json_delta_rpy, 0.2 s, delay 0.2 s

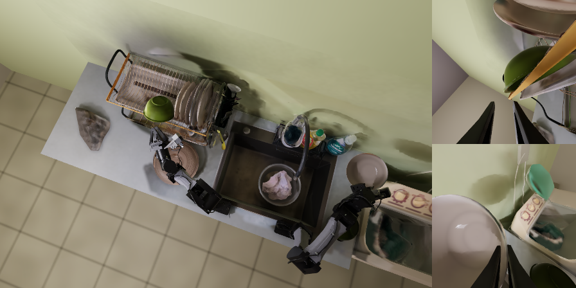R 291 -421 332, 62 -66 -43, -76 -64 -13, 12. L 225 589 338, 75 56 35, 45 -4 -89, 32. Camera -6 209 1535, 21 7 -97, 33 -94 0

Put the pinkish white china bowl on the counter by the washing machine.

{"right": {"position": {"x": -4.1, "y": -20.3, "z": -48.0}, "rotation": {"roll": 8.9, "pitch": 5.5, "yaw": -0.6}, "grip": 0.00}, "left": {"position": {"x": 0.3, "y": 0.1, "z": -1.0}, "rotation": {"roll": -0.1, "pitch": 0.1, "yaw": 0.0}}}
